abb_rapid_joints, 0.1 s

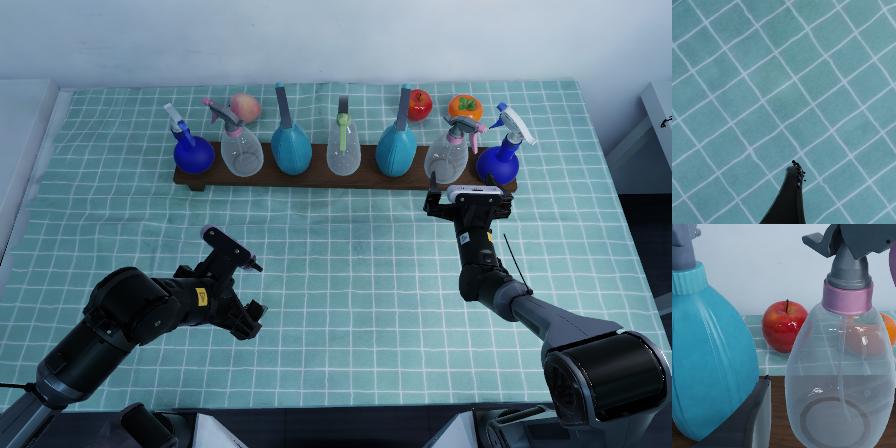R joints 13 95 -34 21 -47 -12, 430 -250 173, 98 -4 -20, -4 -100 -2, 99. L joints -38 65 -63 -2 69 -2, 193 135 234, 29 -26 -92, -61 -79 3, 71. Camera 22 -18 857, 43 1 -90, -1 -100 -2
T_ROB_R: MoveAbsJ [13.1,95.3,-34.2,20.7,-47.2,-12.3], vmax, fine, tool0;
T_ROB_R: g_MoveTo 99.2;
T_ROB_L: MoveAbsJ [-37.7,64.6,-62.9,-2.3,69.4,-2.3], vmax, fine, tool0;
T_ROB_L: g_MoveTo 70.7;

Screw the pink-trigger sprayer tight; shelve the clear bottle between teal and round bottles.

T_ROB_R: MoveAbsJ [13.6,95.6,-34.1,22.0,-47.1,-13.0], vmax, fine, tool0;
T_ROB_R: g_MoveTo 99.3;
T_ROB_L: g_MoveTo 72.2;
